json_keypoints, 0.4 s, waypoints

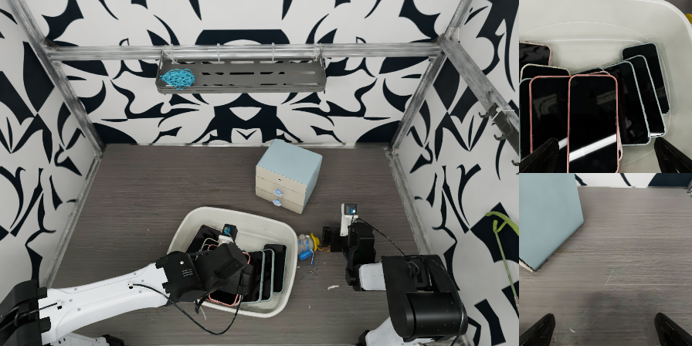R 371 -299 50, 85 1 -53, 1 -100 0, 91. L 207 27 130, 47 -25 -85, -31 -94 11, 91. Camera -95 -42 910, 62 -1 -78, -1 -100 0
{"right": {"points": [268.7, -300.2, 113.0, 370.1, -243.6, 49.9, 371.5, -354.2, 50.0]}, "left": {"points": [150.8, 57.0, 232.1, 189.6, -25.6, 136.6, 223.6, 78.9, 124.1]}}

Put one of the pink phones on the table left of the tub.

{"right": {"points": [268.7, -300.2, 113.0, 370.1, -243.6, 50.0, 371.6, -354.2, 50.1]}, "left": {"points": [166.3, 52.9, 204.0, 199.8, -22.2, 100.6, 234.3, 82.7, 94.7]}}
